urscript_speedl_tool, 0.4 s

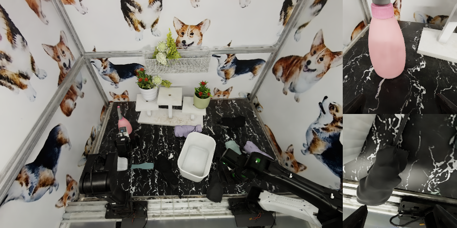R 265 769 227, -8 99 9, 98 6 18, 89. L -284 808 497, -19 41 89, 98 -1 21, 90. Camera 885, -2 76 64, 100 2 0

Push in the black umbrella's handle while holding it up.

speedl(in_tool([-0.110, -0.147, 0.007, -0.13, 0.37, 0.43]), a=5) # right
rq_move(0) # right
speedl(in_tool([0.000, 0.000, 0.000, 0.00, 0.00, 0.00]), a=5) # left
rq_move(0) # left
